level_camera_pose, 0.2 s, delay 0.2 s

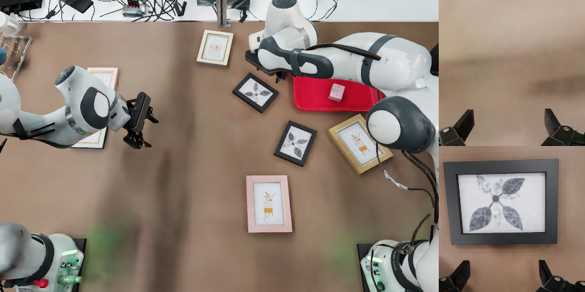R 169 937 668, 0 100 0, -76 0 64, 89. L -256 896 398, 43 90 -8, -18 0 -98, 89. Camera 973, -2 93 37, 100 3 0
R542734417500600500424500564089 L436724350543590492482500402089

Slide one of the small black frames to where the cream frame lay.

R542740416500600500424500565089
